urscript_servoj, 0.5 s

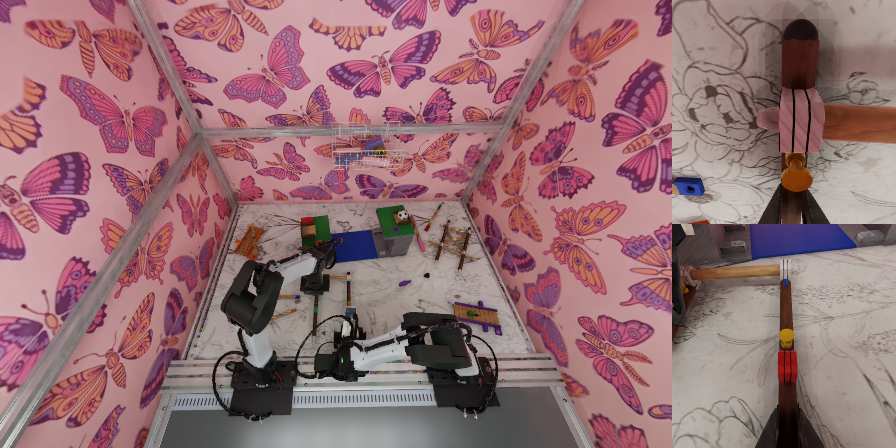R joints 90 120 66 -39 60 94, 150 34 29, 86 -3 -50, -5 -100 -2, 12. L joints -31 103 62 -50 0 -29, 258 150 20, -2 0 -100, -3 -100 0, 12. Camera -121 73 886, 64 0 -77, -2 -100 -1
servoj([1.5628, 2.0863, 1.1601, -0.6834, 1.0534, 1.6409]) # right
rq_move(221) # right
servoj([-0.5409, 1.7984, 1.0848, -0.8738, -0.0032, -0.5113]) # left
rq_move(220) # left

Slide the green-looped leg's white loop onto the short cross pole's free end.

servoj([1.5618, 2.1083, 1.1613, -0.6656, 1.0459, 1.6304]) # right
rq_move(255) # right
servoj([-0.5463, 1.7999, 1.0680, -0.8496, -0.0021, -0.5084]) # left
rq_move(255) # left
